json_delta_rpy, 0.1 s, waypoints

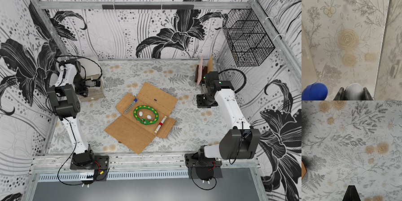R 264 -310 153, 17 0 -98, 0 -100 0, 0. L 398 383 76, -9 -3 -100, -97 -24 9, 24. Camera -151 1 936, 50 -3 -87, -3 -100 2

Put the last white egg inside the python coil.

{"right": {"position": {"x": -0.4, "y": -0.1, "z": -0.3}, "rotation": {"roll": -0.3, "pitch": 0.1, "yaw": -0.1}}, "left": {"position": {"x": -4.4, "y": -0.1, "z": 40.7}, "rotation": {"roll": 0.2, "pitch": 0.1, "yaw": 0.2}, "grip": 0.20}}
